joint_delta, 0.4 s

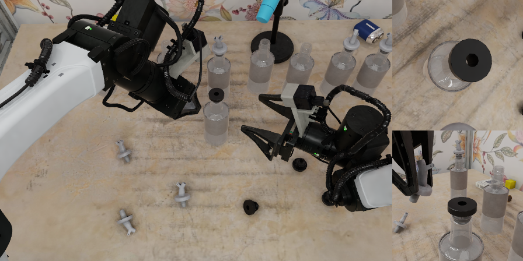R joints 15 107 35 73 -48 0, 371 -77 147, 46 89 0, 89 -46 1, 74. L joints -26 108 96 -53 22 8, 377 47 169, 20 -51 -84, -67 -70 26, 31. Camera -8 0 705, 52 5 -85, 3 -100 -4

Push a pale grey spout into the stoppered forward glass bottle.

R500500500500500500501 L502475474723634753481
